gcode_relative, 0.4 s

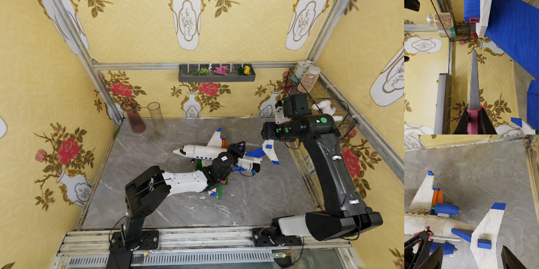R 318 -273 334, 57 4 -82, -6 -99 -9, 65. L 324 -173 252, 78 -62 -1, -1 1 -100, 13. Camera -109 17 849, 64 -1 -77, -2 -100 0

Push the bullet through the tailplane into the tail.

T1 G91 G1 X-1.9 Y-9.5 Z-6.6 A-1.3 B0.9 C-2.7 S65.4
T2 G91 G1 X-0.3 Y0.0 Z-0.4 A0.0 B0.0 C0.0 S0.0
